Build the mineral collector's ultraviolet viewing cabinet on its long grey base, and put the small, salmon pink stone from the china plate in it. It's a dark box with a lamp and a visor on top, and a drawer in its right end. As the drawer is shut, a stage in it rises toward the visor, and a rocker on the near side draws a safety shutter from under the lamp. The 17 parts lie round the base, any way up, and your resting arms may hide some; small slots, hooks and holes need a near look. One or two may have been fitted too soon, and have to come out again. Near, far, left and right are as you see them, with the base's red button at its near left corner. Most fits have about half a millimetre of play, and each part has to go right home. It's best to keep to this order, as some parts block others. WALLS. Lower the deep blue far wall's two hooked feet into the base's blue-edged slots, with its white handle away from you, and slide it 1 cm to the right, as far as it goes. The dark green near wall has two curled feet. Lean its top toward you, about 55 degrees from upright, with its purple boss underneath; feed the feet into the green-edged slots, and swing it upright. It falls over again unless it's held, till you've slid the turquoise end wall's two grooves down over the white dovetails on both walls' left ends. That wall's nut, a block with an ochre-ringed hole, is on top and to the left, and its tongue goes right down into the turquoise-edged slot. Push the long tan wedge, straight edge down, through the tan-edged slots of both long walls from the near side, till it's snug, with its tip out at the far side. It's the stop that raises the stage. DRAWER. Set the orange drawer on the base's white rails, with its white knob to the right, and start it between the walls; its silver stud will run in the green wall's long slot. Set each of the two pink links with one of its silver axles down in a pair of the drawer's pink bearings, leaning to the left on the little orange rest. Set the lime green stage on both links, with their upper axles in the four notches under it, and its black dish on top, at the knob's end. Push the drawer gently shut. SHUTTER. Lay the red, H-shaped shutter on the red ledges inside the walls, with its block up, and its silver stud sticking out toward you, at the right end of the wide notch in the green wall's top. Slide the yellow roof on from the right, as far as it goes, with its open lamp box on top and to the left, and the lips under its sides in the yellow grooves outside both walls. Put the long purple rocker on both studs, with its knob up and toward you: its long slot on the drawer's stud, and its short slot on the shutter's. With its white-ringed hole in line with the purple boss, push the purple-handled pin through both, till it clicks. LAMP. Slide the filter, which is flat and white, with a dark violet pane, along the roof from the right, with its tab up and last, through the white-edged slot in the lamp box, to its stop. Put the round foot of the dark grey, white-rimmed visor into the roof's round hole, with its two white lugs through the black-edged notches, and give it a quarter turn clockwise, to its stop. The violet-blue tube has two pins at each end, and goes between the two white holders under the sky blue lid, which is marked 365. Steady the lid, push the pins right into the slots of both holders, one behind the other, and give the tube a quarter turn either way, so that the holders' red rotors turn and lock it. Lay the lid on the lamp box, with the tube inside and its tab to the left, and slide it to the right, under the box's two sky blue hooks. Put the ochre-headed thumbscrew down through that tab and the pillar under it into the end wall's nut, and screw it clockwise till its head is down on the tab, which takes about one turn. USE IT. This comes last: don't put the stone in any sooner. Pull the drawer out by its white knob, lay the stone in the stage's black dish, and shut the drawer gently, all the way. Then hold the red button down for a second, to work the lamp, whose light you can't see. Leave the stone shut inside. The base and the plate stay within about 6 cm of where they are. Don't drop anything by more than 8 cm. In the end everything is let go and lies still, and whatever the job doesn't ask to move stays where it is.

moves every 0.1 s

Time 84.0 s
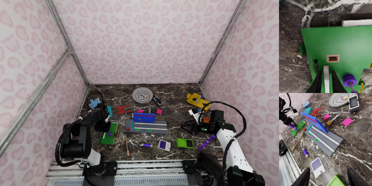C549 R566682335428555542568545558060 L434717338500600499600500490014

L500500500500500500480
L500500500500500500492
L500500500500500500493
L500500500500500500493
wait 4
R495497507502499498500 L500491500
R491494514504497496500 L500482500
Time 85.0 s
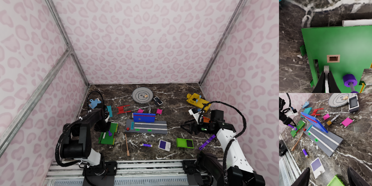C549 R565682335428555542568545558060 L434716338500600499600500490008

R479482530509496495500 L501465501
R470472544514496494500 L502448503
R459459550518498498500 L508438517509498500493
R455451553521501502500 L515437526514496499493
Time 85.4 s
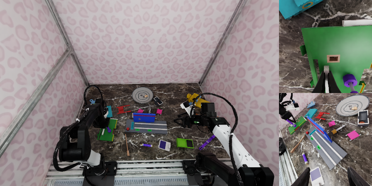C549 R553674344425553540562534571060 L434704342499600503600501491008

R453445546520504507478 L527442537520492496493
R452442539519505510478 L538445547524489494493
R459446529516505512487 L546441552528486489493
R466451523514505513500 L550436555531485486493
